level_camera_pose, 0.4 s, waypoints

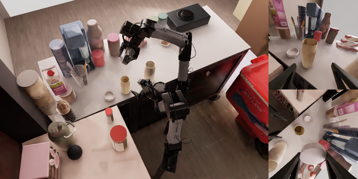R -51 920 790, -46 88 -9, -87 -43 24, 61. L 20 1097 710, -78 15 61, 59 -15 79, 91. Camera 1209, 0 85 53, 100 0 0
R487730447454588491413457524061 L505774428422515561559485579091

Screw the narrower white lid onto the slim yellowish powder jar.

R485757443500600500402500478057 L504790428408510537538501593092
